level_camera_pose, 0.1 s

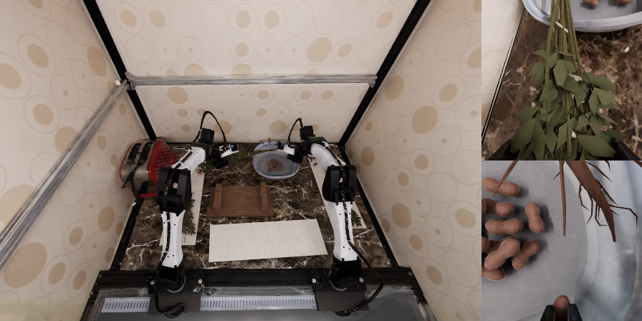R 273 835 722, -32 85 42, 28 -34 90, 11. L -67 780 668, 54 72 43, 23 36 -90, 76. Camera 896, 0 77 64, 100 0 0
R568709430468585542528466590011 L483695417554572543523536410076

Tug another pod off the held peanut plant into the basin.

R567703430467583545527463589009 L483695417554572543523536410037
